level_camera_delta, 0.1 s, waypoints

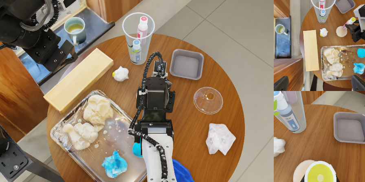R 59 778 365, 11 61 79, 99 0 -13, 23. L -171 529 351, 33 88 34, 70 1 -71, 94. Camera 851, 0 91 41, 100 0 0

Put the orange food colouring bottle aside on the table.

R550470510504497500490
